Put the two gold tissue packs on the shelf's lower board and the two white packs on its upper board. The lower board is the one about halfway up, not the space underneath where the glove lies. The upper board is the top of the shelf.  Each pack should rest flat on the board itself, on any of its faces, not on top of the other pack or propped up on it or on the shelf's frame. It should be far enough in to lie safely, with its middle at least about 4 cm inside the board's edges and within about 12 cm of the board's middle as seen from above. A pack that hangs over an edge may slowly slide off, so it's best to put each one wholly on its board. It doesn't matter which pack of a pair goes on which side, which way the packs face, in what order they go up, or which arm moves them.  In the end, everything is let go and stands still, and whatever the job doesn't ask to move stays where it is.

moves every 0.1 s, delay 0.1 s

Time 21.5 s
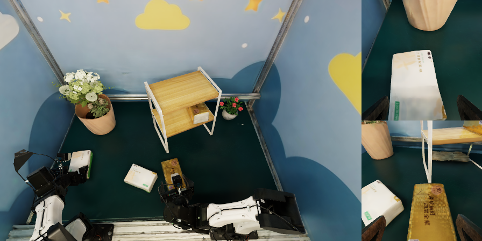C552 R494698323469528591595503532091 L382708341499557582600498502092

R513512500500503493500
R512511500500503493500
R511511500500502493500
R510510500500502494500
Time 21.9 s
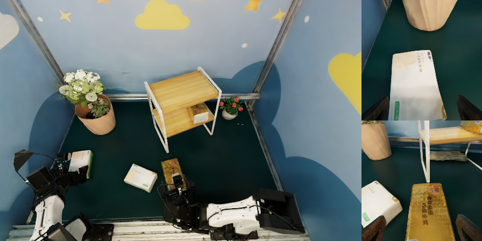C552 R496698323471529591595503530091 L382708341499557582600498502092

R507508500500501495500
R506507499500501496500
R504505499
R503504499
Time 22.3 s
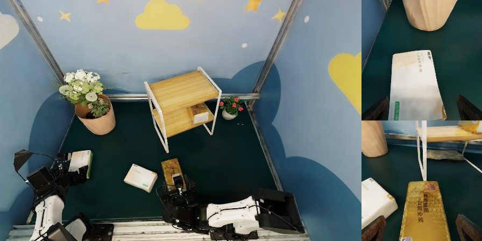C552 R497699323473530592596499529091 L382708341499557582600498502092

R502503500
R501502500
hold
hold
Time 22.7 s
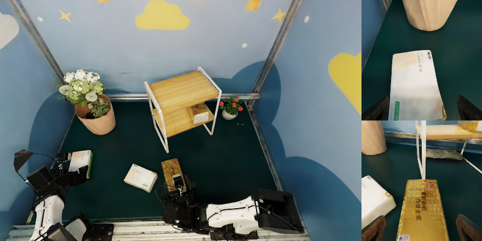C552 R498700323474530592596497528091 L382708341499557582600498502092

hold
R498501502501499503500
R497502504501499505500
R498507505501499505500
R497510504501499505500
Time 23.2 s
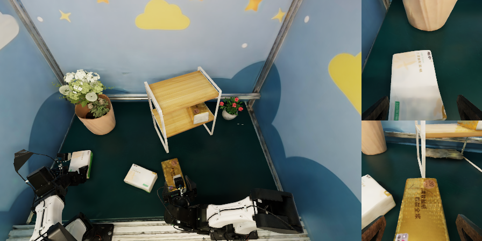C552 R498702323473529592596498529091 L382708341499557582600498502092

R495511503500499506500
R492511502500499507500
R490513502500499508500
R491518502500499507500
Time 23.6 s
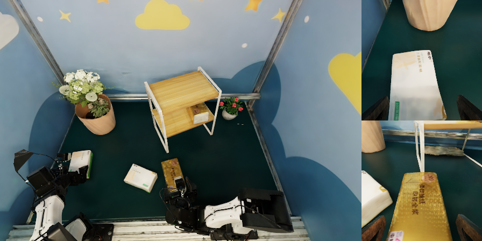C552 R499708323473528592596499528091 L382708341499557582600498502092

R493523502500499506500
R493523502500499506500
R496523502500499504500
R498522502499499501500
